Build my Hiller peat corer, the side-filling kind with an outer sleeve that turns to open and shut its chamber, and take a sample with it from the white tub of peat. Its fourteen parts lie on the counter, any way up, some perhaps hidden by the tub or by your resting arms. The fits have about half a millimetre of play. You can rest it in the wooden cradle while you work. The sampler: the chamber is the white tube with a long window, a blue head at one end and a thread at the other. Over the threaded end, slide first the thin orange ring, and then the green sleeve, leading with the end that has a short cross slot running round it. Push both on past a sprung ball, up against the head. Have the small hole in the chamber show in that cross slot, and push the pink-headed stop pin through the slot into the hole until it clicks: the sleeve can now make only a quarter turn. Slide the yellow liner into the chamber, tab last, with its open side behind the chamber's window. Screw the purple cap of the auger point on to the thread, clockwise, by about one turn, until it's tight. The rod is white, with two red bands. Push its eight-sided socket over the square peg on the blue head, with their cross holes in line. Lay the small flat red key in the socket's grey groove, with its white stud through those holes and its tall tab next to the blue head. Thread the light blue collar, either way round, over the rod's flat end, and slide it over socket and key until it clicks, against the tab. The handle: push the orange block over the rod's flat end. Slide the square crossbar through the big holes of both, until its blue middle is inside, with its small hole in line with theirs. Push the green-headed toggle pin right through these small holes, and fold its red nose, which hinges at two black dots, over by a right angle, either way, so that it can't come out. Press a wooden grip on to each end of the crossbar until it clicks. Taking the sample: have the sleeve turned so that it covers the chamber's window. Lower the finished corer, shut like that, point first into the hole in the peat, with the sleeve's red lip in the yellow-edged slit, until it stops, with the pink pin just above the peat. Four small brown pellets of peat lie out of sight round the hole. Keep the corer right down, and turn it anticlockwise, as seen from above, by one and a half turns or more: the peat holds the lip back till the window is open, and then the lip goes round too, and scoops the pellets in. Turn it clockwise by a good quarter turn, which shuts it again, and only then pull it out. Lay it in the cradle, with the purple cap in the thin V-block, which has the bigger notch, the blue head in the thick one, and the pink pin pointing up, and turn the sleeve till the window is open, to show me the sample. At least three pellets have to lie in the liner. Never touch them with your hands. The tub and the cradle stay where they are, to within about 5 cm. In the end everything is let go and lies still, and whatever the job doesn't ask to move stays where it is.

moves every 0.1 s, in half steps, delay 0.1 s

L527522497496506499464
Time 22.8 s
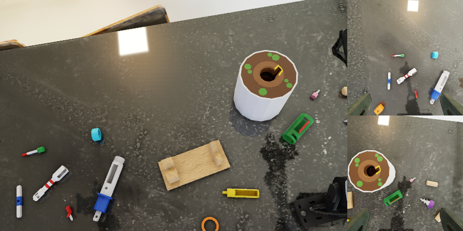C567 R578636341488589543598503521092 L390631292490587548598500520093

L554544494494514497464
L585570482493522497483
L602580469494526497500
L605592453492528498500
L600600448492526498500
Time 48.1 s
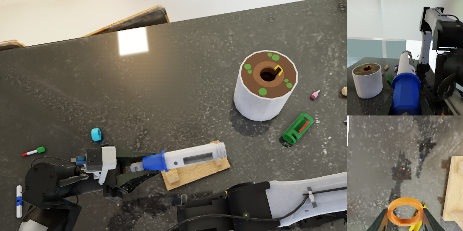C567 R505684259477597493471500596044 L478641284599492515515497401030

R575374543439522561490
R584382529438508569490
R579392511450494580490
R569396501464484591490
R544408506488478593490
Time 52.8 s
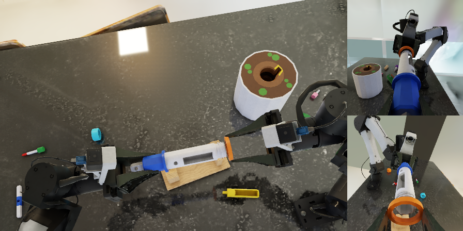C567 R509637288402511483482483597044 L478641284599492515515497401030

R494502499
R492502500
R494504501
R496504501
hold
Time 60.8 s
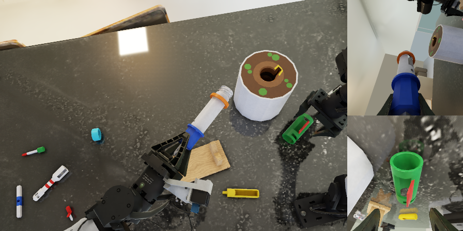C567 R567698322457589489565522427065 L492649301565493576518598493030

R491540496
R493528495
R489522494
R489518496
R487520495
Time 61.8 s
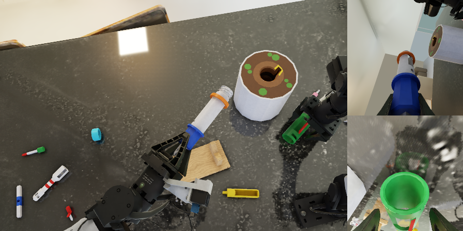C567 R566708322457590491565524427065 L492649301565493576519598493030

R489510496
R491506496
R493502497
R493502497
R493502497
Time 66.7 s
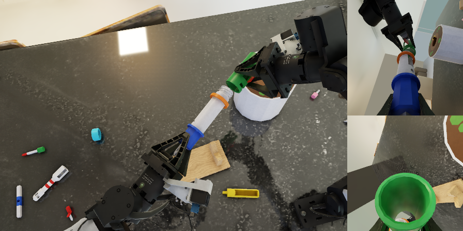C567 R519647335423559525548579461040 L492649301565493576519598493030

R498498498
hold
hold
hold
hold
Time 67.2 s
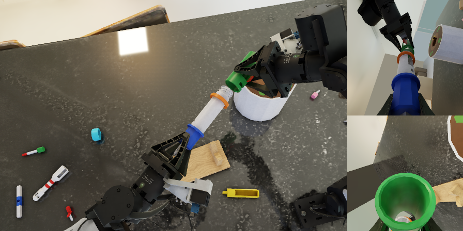C567 R519646335423558524548579462040 L492649301565493576519598493030

R496496499498498498490
R491494496496496497490
R489496496494496497490
R489506494494498497490
R489512492494500497490
R493512495
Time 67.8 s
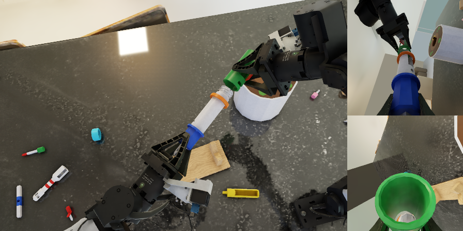C567 R517644334422558523548579462040 L492649301565493576519598493030

R498512498
R502512502
R502512502
R502512502
R502512502
R502512502
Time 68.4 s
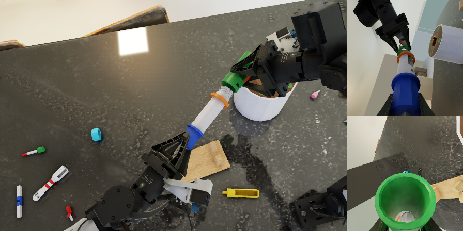C567 R516644334422559522548579461040 L492649301565493576519598493030

R502512500
R500510500
R500510500
R500508500
R500506498
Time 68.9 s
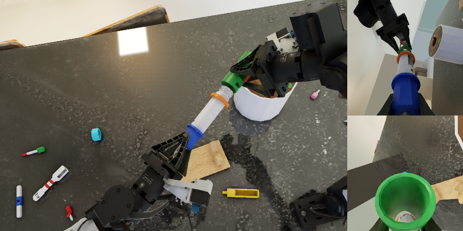C567 R516644334423559523549578461040 L492649301565493576519598493030

R500506498
R500504498
R500504498
R500504498
R500504498
R500504498
R502504498
R502504498
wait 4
R498500498
R497500495
R497500495
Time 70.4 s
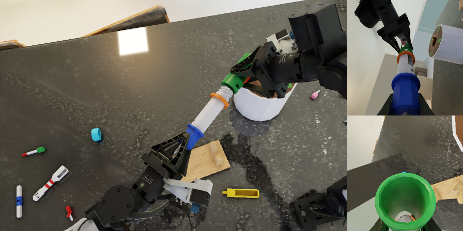C567 R517646334423560522549577460040 L492649301565493576519598493030

R495498495
R495496495
R495494495
R496492497
R496492497
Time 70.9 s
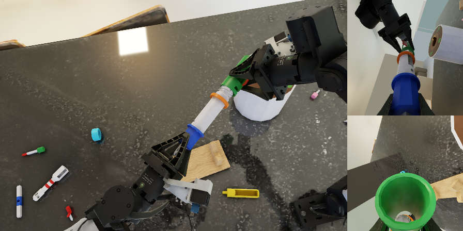C567 R516647333424561521550577459040 L492649301565493576519598493030

R496490497
R496490497
R498490498
R498490498
R499492496
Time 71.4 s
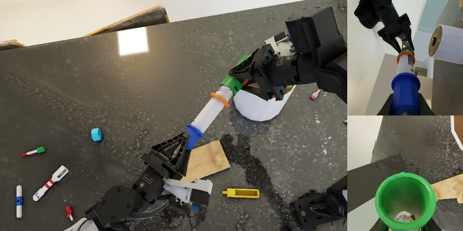C567 R516646333424561522550577459040 L492649301565493576519598493030

R498494498
hold
hold
hold
R498500500500498500490
R496500499
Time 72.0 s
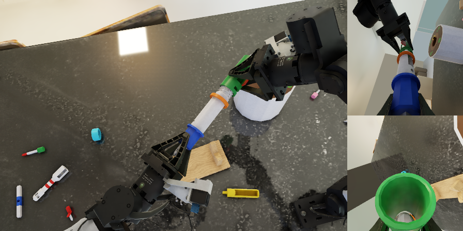C567 R516646332423560522549578460040 L492649301565493576519598493030

R496500499
R494500497
R493500495
R493502495
R493502493
R492504490
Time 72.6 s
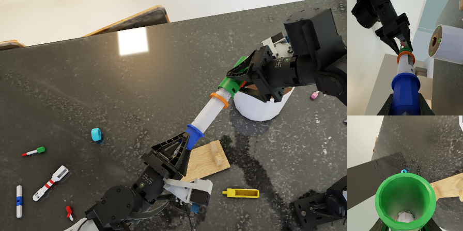C567 R514645331422560520549578461040 L492649301565493576519598493030

R494504491
R497504495
R498504498
R498504498
R497502495
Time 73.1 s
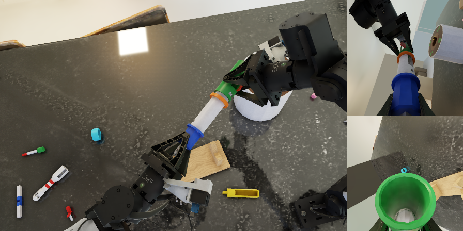C567 R512646329422560521549578461040 L492649301565493576519598493030

R494504491
R494504491
R495504493
R495504493
R495504495
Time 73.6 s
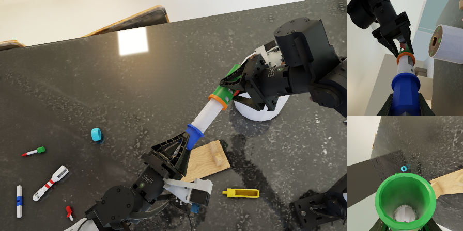C567 R510646326422559520550578462040 L492649301565493576519598493030

R495504495
R495504495
R495504495
R495504495
R495504495
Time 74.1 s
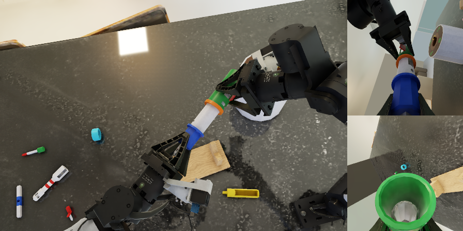C567 R508646323422560519550578462040 L492649301565493576519598493030

R495504495
R497504495
R495504495
R495504493502504500490
R495504495
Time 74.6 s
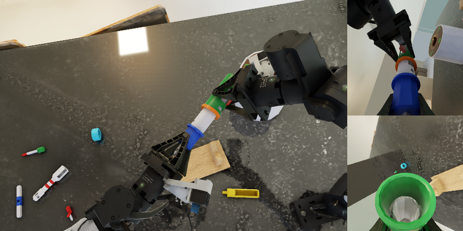C567 R506646321422559520550578462040 L492649301565493576519598493030

R495504495
R493504493
R493504493
R493504493
R493504493
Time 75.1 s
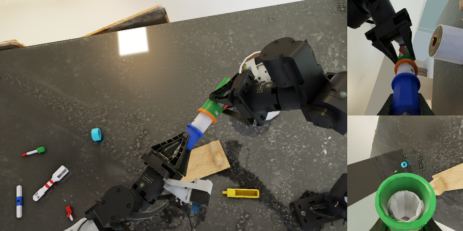C567 R504647319422559520549578462040 L492649301565493576519598493030

R493504493
R493504493
R491504492
R493504493
R493504493
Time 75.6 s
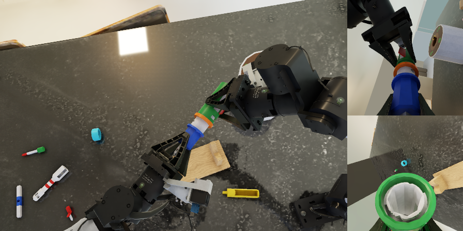C567 R502647316422559520549578462040 L492649301565493576519598493030

R491504492
R491504492
R491504492
R491504492
R491504492
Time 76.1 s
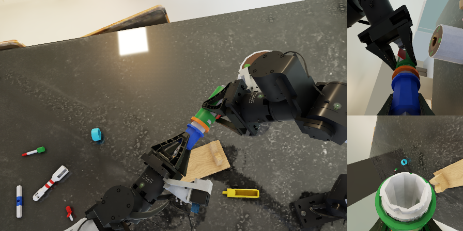C567 R500647314422559520549578462040 L492649301565493576519598493030

R492504490498502500490 L500498500
R492502488498500500490
R491502486496496499490 L500496500
R492502486 L500496502
R491500484496494501490 L500496502
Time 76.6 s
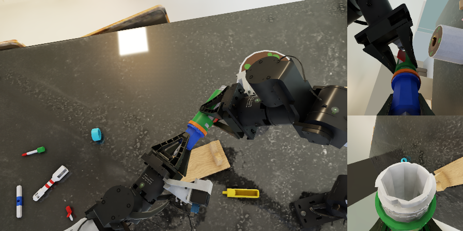C567 R499647313422559521549578461039 L492649301565493576519598493030

R488500477496490501490 L500494502
R487500473493488503490 L499494504
R485500471493486503490 L499494504
R485500471493486503490 L502492502
R485500471493486503490 L502492502
R488500477493488503490 L502492500
R489500482496492501490 L502494500
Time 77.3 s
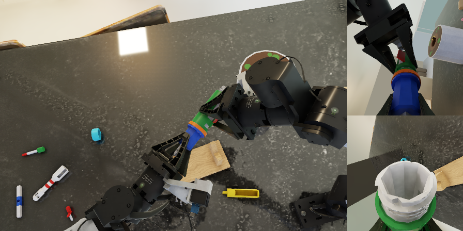C567 R499647312422559521549578461039 L492649301565493576518598493030

R492500488498494502490 L502494500
R495500493498496500490 L502496498
R498500500500500500490 L502496498
R499500504502502498490
R499500506 L500498500
R499500506
R499500504
R499500504
R499500504
R499500504
R499500504
R499500504
R499500504
hold
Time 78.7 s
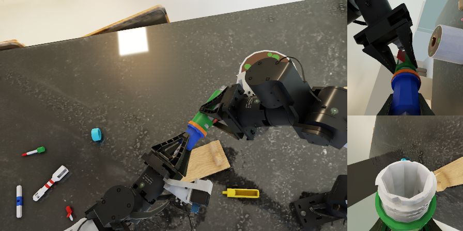C567 R499647312422560521549578461039 L492649301565493576518598493030

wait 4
R500500502500500500523
R500500502500500500523
R500500502500500500520
R501496504
R503494505
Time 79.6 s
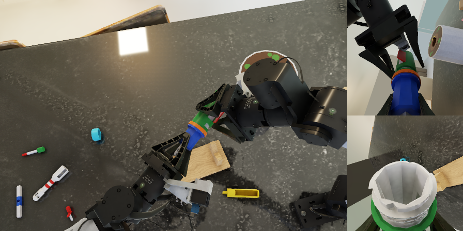C567 R499648312423560521550577461061 L492649301565493576519598493030

R503494505
R521482498
R539470489
R576466495495512493500
R607460505492526488500
R628480533496538479500
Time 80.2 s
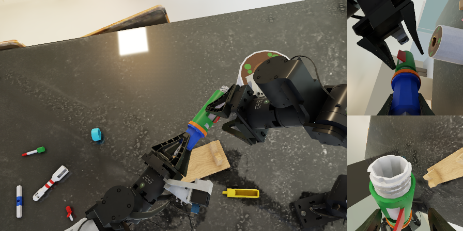C567 R506646310427565520553573457061 L492649301565493576519598493030

R640502556500544469500
R641528580506538456500
R639540594512526449500
R636548596513512443500
R639558590508504438500
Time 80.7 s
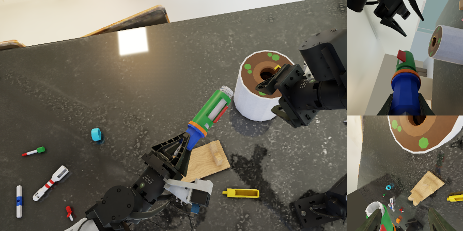C567 R534649324451580534555559441061 L492649301565493576519598493030

R644562577502496439478
R650562568495492440478
R649574553486492444489
R644582546479492449500
R621608538472498456500
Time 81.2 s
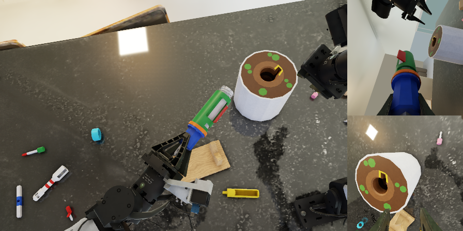C567 R563664340482593532569535437040 L492649301565493576519598493030

R599632534466504463500
R572646518467510469500
R558650503468516473500
R543628490477514481500
R538610483482512486500
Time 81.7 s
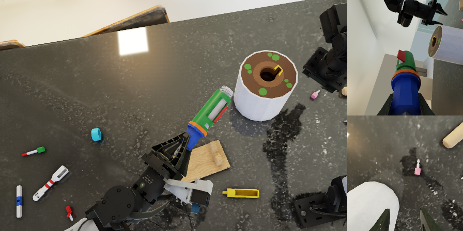C567 R577689350501598518572512432040 L492649301565493576519598493030

R531570476485510491500
R526542472489508492500
R521524476491508494500
R519520475491508494500
R519518475491508494500
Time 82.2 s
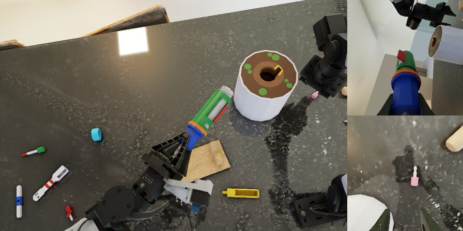C567 R579698350504599515571508430040 L492649301565493576519598493030

R519518477493508495500
R514516478493506497500
R509510485494504497500
R503504493
R501504494
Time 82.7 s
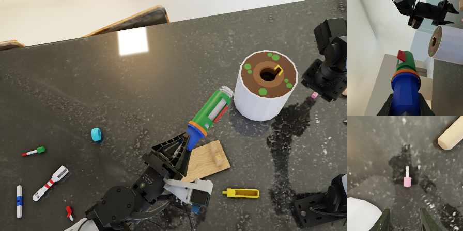C567 R582700348506599512570504428040 L492649301565493576519598493030

R501504496
hold
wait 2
R504514503
R507526507500502500500
R510538510
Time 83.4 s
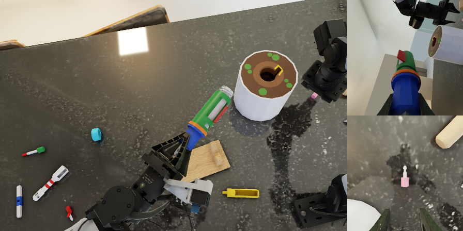C567 R582701347507599510569503428040 L492649301565493576519598493030

R510536512
R509524508
R506520509
R504518511
R504518509
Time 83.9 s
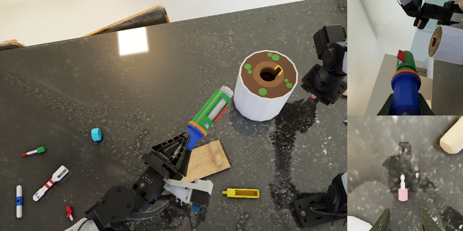C567 R584708349507599510567503426040 L492649301565493576519598493030

R503512507
R503510507
R502512511
R502516509
R502516509
